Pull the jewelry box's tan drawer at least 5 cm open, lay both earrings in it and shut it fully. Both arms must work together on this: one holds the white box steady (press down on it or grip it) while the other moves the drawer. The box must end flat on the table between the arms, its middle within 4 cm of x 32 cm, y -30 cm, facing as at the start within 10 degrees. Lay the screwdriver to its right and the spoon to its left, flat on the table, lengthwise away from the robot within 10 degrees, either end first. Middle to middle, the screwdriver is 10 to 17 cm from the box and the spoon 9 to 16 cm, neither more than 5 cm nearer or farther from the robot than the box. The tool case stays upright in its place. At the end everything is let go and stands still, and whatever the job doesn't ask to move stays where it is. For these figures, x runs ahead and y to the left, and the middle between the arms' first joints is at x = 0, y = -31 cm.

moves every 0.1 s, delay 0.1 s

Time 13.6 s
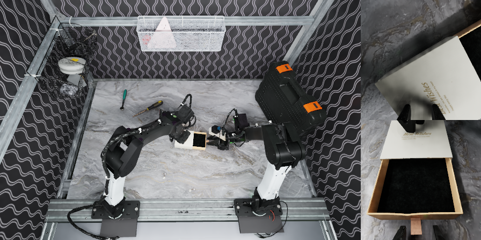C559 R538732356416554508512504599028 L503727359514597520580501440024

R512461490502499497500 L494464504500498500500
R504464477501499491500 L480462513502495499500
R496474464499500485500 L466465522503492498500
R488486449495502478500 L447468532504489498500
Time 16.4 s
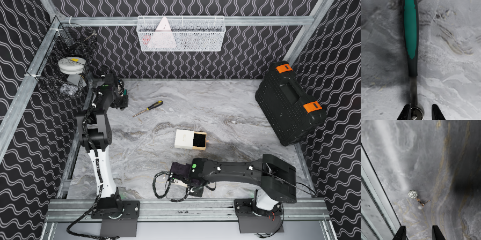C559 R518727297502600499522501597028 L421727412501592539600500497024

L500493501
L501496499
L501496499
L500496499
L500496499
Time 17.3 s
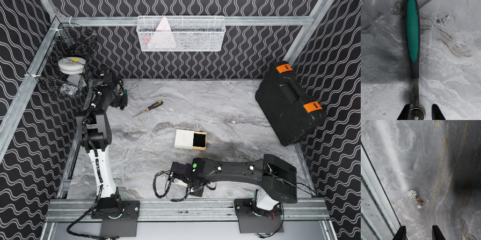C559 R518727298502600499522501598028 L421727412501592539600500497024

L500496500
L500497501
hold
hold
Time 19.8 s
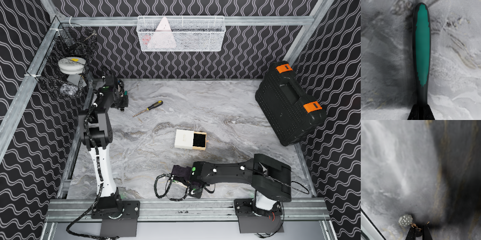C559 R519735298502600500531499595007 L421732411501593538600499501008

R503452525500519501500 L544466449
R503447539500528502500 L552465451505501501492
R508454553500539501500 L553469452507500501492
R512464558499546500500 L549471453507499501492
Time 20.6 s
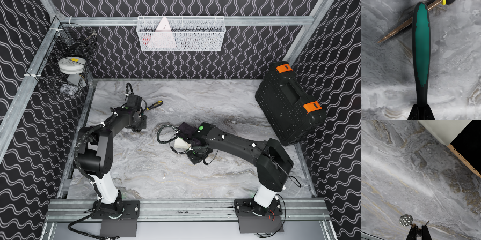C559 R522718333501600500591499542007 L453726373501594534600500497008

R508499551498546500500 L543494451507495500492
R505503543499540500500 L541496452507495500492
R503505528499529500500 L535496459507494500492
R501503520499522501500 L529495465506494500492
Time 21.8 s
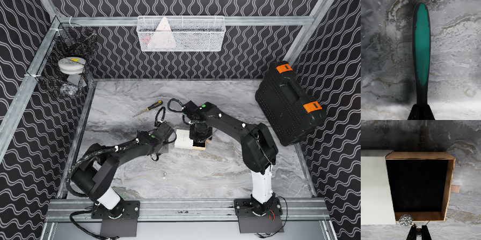C559 R525721352501600499599499488007 L475729348499593537600501501008

R500498499 L497491500504500501492
R501499499 L498495500
L498499499
L499502499
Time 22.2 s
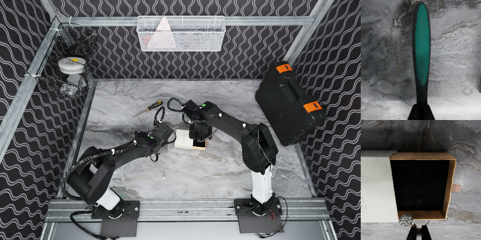C559 R525721352501600498599499488007 L475727348498591541600501501008

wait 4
L502508502
L504516505
L505521507
L505523508
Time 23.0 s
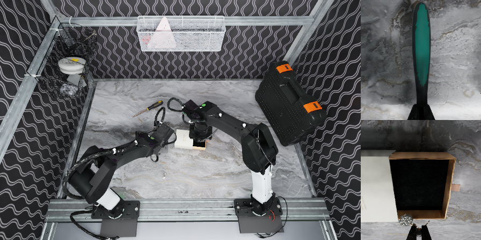C559 R525721352501600498599499488007 L475730349498591541600502501008

R500508501 L504518508
R500516501 L504513509
R500523501 L503508507
R501530500 L502506504
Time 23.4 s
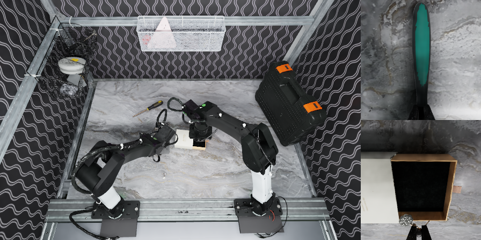C559 R525722352500600499599500488007 L476733350498591540600502501008

R501529499 L503506504
R501526500 L503506504
R500519500 L503506504
R500513500 L503506504
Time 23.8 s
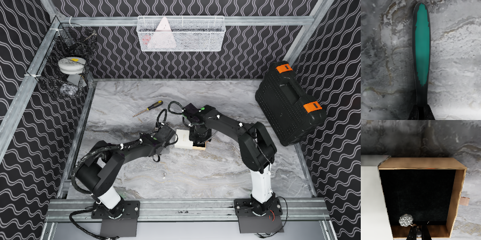C559 R525728352500600499599500488007 L476733350498591540600502501008

R501511499 L503507504500501499516
R502511498 L503506504500501499516
R502511497498500498513 L503498500500501499514
R503511497498500498513 L500487492
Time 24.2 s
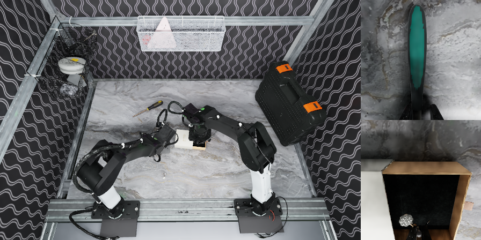C559 R525728353499600500599501488010 L477735351498591542600501501022

R503500497498500498509 L496473486
R502486498 L493461482
R499470497 L480457487
R497458497 L468458493497500501500
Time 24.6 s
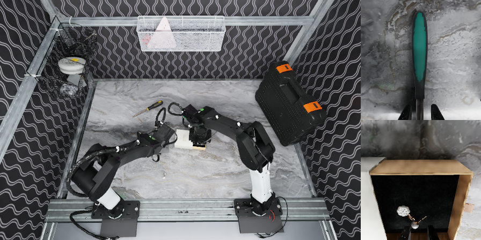C559 R525728352501600497599498488018 L476726349500590544600500500022

R486461488501505501508 L451459500496500502500
R478467477501509500508 L440459503495501502500
R464475462501515500500 L438462503495503501500
R451477454501519501500 L440466502495506500500
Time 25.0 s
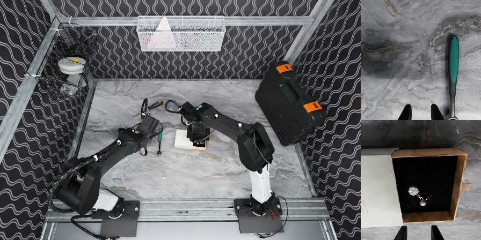C559 R520722348502600497598497483026 L457714354496589545600501507022

R445483451502524501500 L448475500494508500500
R444490451502527501500 L456481499494509499500
R447504452501529500500 L473485497495510498500
R449516453500530499500 L484487496496509498500
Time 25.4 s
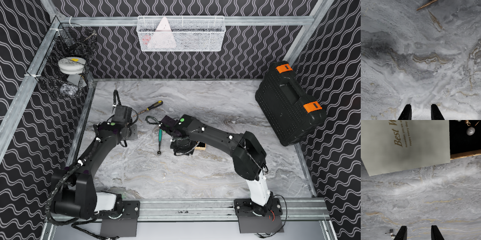C559 R501719331500600499594500466026 L438709357494590542600503508022

R456519459499528499500 L497490494497508497500
R458516466501525501500 L502492494498506497500
R467509477501521502500 L505493493498505497500
R473504484502517502500 L505493494498504497500
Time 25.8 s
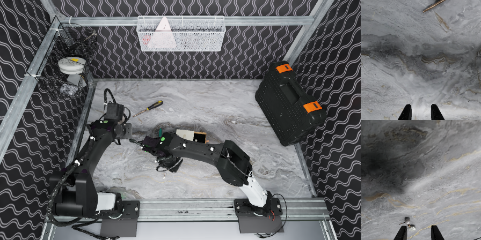C559 R489727319503600498585497447026 L436708358496591542600503503022

R484499492501511502500 L504493494498503497500
R490497496501507501500 L504493494498502497500
R495496498501504501500 L503493495499501497500
R495496498 L502494497
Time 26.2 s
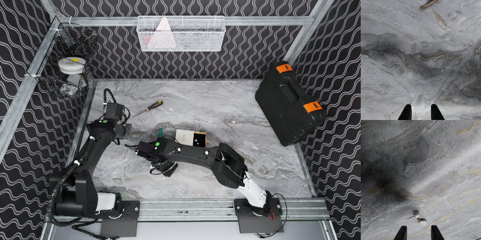C559 R485728317502600499580498439026 L437707357498592540600502501022

R496496498 L501496498
R496496498 L501497500
R497496498
R499498498
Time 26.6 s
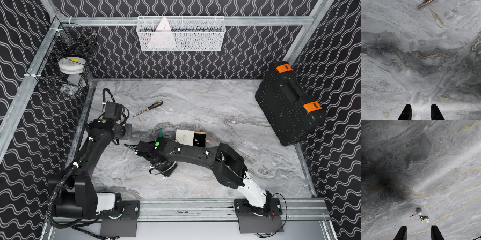C559 R484727317500600499579499438026 L437706356500592540600500500023

R501500498
R502500499
R502500500
R502500500
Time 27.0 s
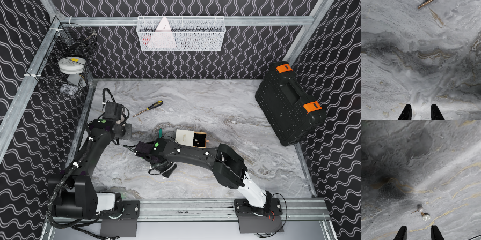C559 R484727316501600499579499438026 L437706356500592540600500500023

hold
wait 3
R500509499
R499517498
R499525497
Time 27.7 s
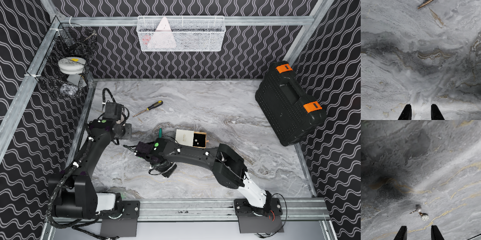C559 R484728316501600499579499439026 L437706356500592540600500500023

R500530497
R499526499
R498519501
R497511502
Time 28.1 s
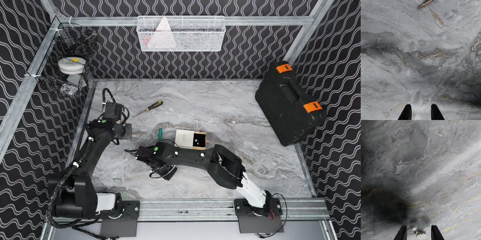C559 R485735315503600499579497439026 L437706356500592540600500500023

R498507501
R499506501500500501494
R500506500500500500494
R501505500500500500490
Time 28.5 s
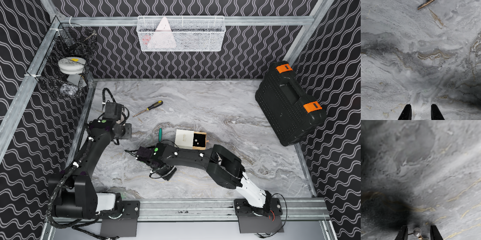C559 R484736315501600499579499439021 L437706356500592540600500500023

R501504500500500500494
R502504499500500499491
R503504498499500499494
R504504498499500498493
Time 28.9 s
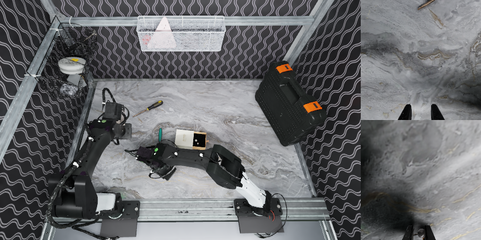C559 R483736316500600500579500439012 L437706356500592540600500500023

R504504498499500498494
R504494498499500498495
R504485498
R509472503499498499500
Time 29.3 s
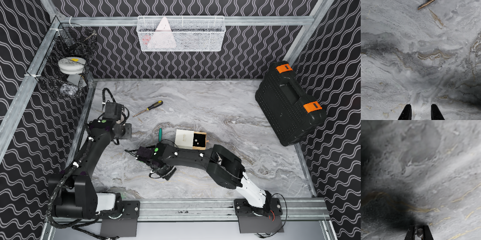C559 R483736316500600500579500438008 L437706356500592540600500500023

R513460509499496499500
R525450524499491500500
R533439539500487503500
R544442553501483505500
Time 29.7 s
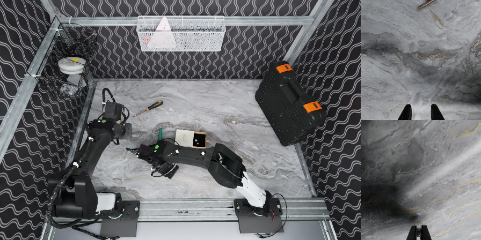C559 R490730320506600498581494442006 L437706356500592540600500501023

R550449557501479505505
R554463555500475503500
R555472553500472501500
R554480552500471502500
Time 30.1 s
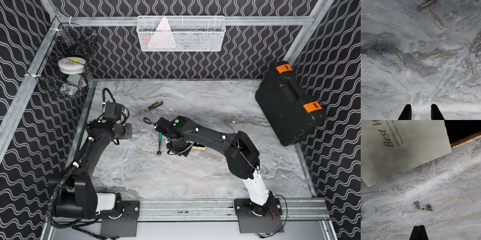C559 R506721340503600498589496455002 L437706356500592540600500501023

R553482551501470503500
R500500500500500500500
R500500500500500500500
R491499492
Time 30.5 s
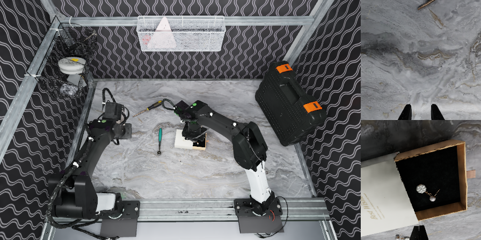C559 R516722349505600496593494464002 L437706356500592540600500501023

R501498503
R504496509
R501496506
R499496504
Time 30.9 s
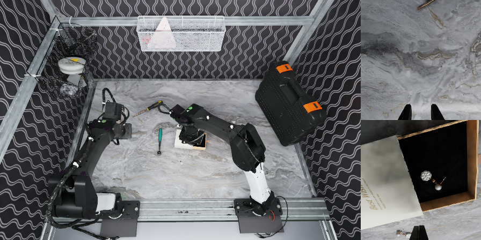C559 R516723348506600496593493464002 L437706356500592540600500501023

R499495504
R496493501501492502524
R494491499501485502524
R489487494501471503515
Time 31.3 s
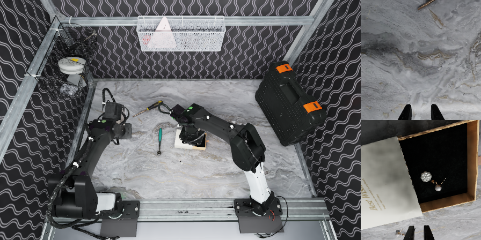C559 R516723348506600496595493468024 L437706356500592540600500501023

R485484491502459503500
R481483487502447504500
R478482484502439504500
R478484484502435505500
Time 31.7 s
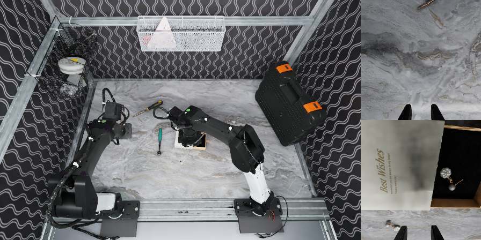C559 R512722345506600496599495511026 L437706356500592540600500501023

R478487485503433505500
R478492486502432506500
R478498486502432506500
R480503486502437506500
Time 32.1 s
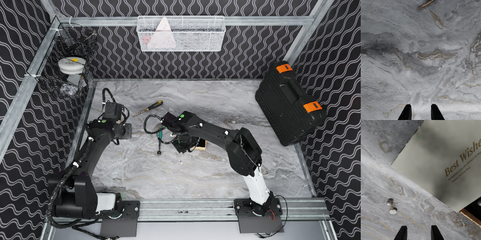C559 R507723340505600497573498568026 L437706356500592540600500501023

R481506487501443506500
R483504491501455505500
R484502494501465505500
R488500496501478504500
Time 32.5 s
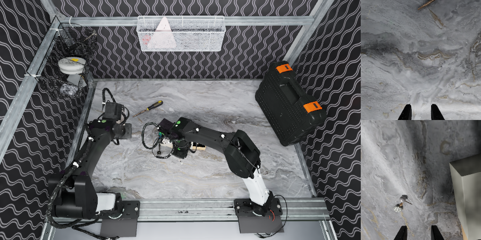C559 R503726337503600499534500594026 L437706356500592540600500501023

R492500496500487503500
R494500496500493503500
R495499496500495502500
R495498496500497502500
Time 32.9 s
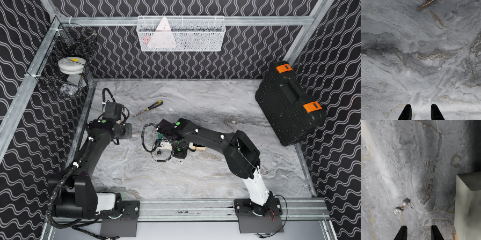C559 R503727337502600500525500597026 L437706356500592540600500501023

R495497496500498502500
R495497497
R497497498
R498497499
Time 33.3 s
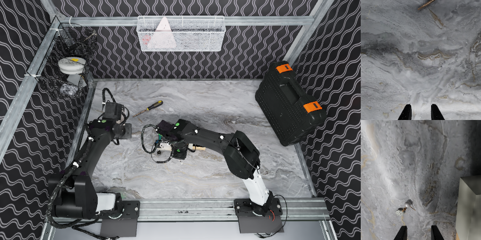C559 R502727336502600500523500597026 L437706356500592540600500501023

R499497499
R499497499
R499497500
R500497500
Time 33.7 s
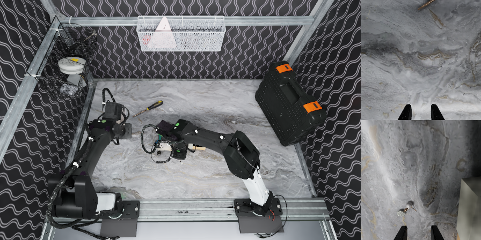C559 R501727336501600499523500597026 L437706356500592540600500501023

R500497500
R500498500
R500498500
R500498500
R500498500
R500498500
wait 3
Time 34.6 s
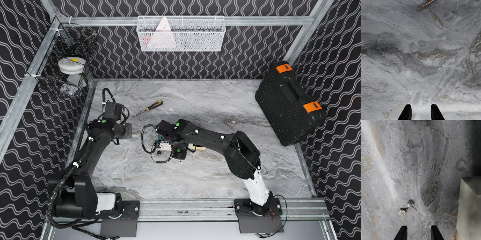C559 R501726336501600500523500597026 L437706356500592540600500501023

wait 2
R498502497
R496504493499502499500
R496505491499503499500
R496505491499504499500
R498505495499503499500
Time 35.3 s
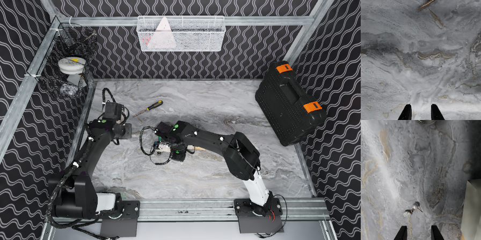C559 R500727333501600499523500597026 L437706356500592540600500501023

R500505498499503499500
R501512500
R501520500
R501526500
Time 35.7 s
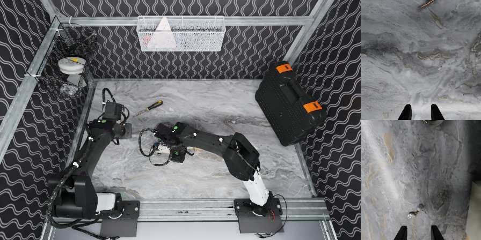C559 R500728332501600499524501597026 L437706356500592540600500501023

R499528501
R498526502
R498525502
R500522501
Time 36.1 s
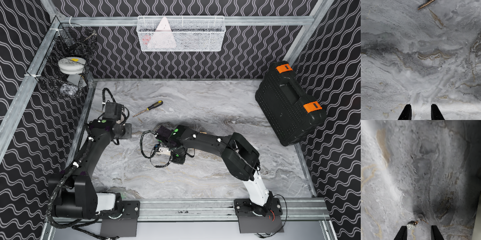C559 R500732333499600500524500597026 L437706356500592540600500501023

R501520500498501497500
R502518499498501497495
R503517499498501496495
R503517499498501496490
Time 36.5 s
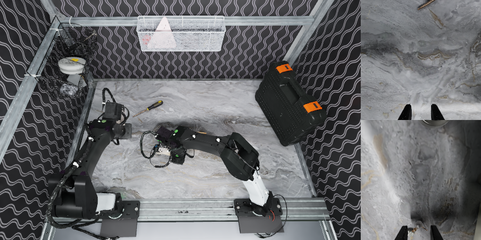C559 R499733333498600501524500597021 L437706356500592540600500501023

R503517499497501496493
R503514499498501497490
R501507500499501499494
R500502500499501500493
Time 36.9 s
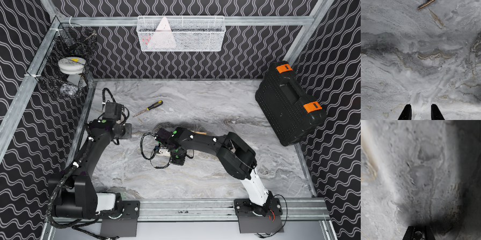C559 R500736332501600499525500597009 L437706356500592540600500501023

R500502500
R501492500
R501481500
R505466505499508500500
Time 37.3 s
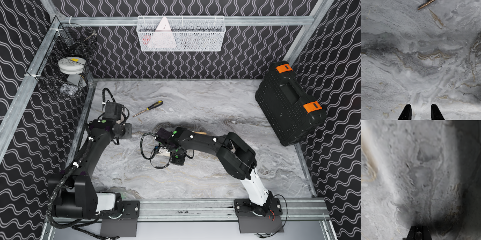C559 R500736332502600498525501597007 L437706356500592540600500501023

R509453511500514500500
R521447522501531500500
R534445533501545500500
R544451540501557500500
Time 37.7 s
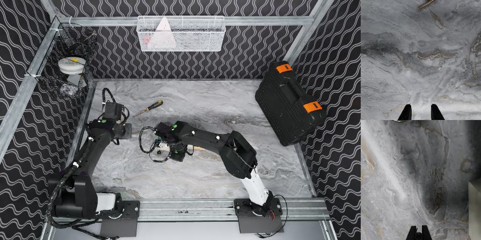C559 R503727338503600497547502588007 L437706356500592540600500501023

R545457541502562500500
R544467539502564500500
R542473538502564500500
R537481535503559500500
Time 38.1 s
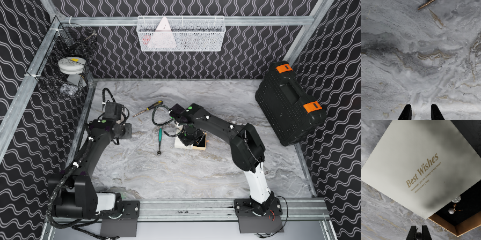C559 R517721352503600495590500543007 L437706356500592540600500501023

R532489532504554500500
R523495523503541500500
R517499518503531500500
R509499512503519500500
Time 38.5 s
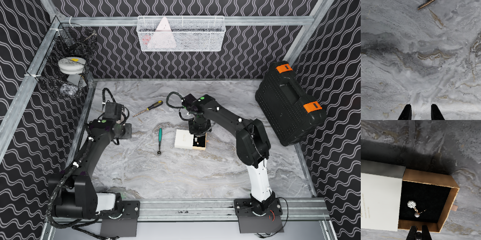C559 R526721360501600496600499498007 L437706356500592540600500501023

R505499508502511500500
R504499504502505499500
R504498503501503499500
R504497503
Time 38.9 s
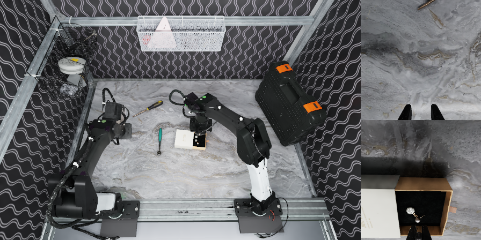C559 R526721361500600497599500490007 L437706356500592540600500501023

R504497503
R504497503
R504497502
R503497502
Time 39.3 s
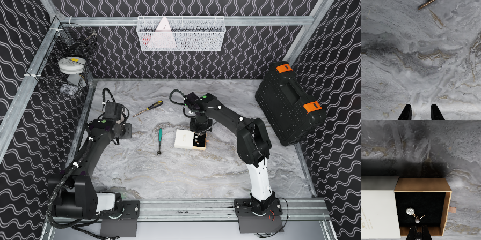C559 R526721361500600497599500489007 L437706356500592540600500501023

R503497502
R502497501
R501497501
R501498500
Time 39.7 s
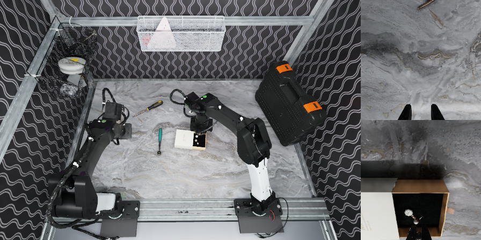C559 R527721362501600497599499488007 L437706356500592540600500501023

R500498500
R500498500
R500498500
R500498500
R500498500
R500498500
R499498500
R499498500
R501506502
R502514504502500501500
R502521504
R502525503
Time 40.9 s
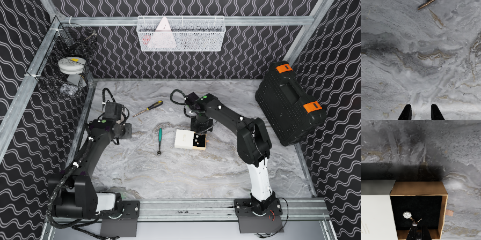C559 R528724361501600497599498488007 L437706356500592540600500501023

R499521504
R498519505
R498515504
R499512503
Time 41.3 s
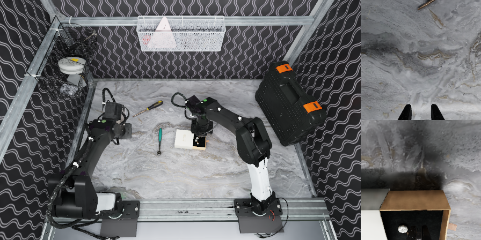C559 R528728362500600499599499488007 L437706356500592540600500501023

R500510501
R500510500
R501510499499499499513
R501509499499499499513
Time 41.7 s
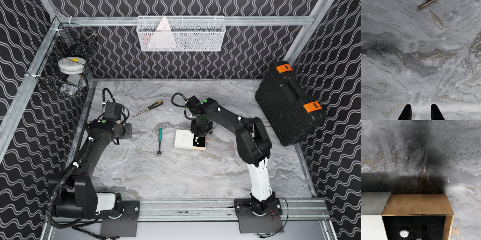C559 R527728363500600500599500488009 L437706356500592540600500501023

R501498499499499499510 L510500500499503500500
R501487499 L520501501498506500500
R501472499500498499523 L539502502497511501500
R501458500501497500523 L552504502495515501500
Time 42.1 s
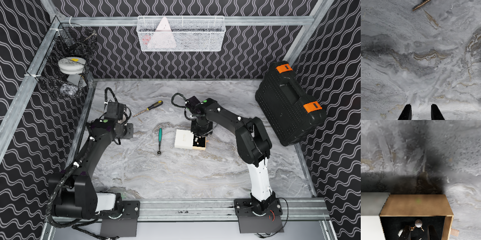C559 R528727363500600499599499488028 L443706357502592540600500494023

R505451498508487500514 L563509501494518501500
R509446494514477500500 L567512501493519502500
R513450491521468501500 L570516501492519503500
R512458493525462503500 L571518502492520504500
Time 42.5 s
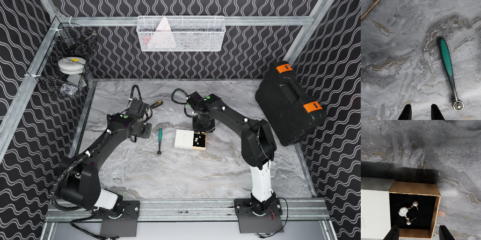C559 R531715361500600508600500504042 L467708358511594533596499471023

R508475498526461506500 L569521501493519504500
R503488504526461508500 L567524500493519504500
R499494508526462511500 L559525499494518504500
R497494512526462515500 L552524499494517504500
